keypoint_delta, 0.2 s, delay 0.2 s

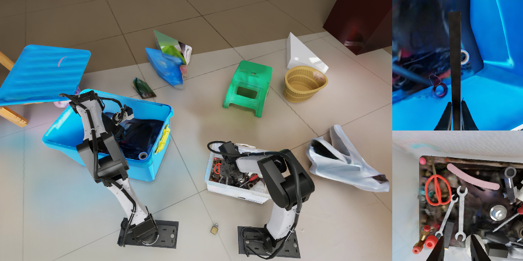R 159 926 398, 0 96 27, 98 4 -17, 28. L -318 742 476, 26 96 8, 78 -17 -60, 9. Camera 1030, 0 82 57, 100 0 0

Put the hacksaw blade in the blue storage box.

R498529504511505488502501487 L485606535517487456536492448
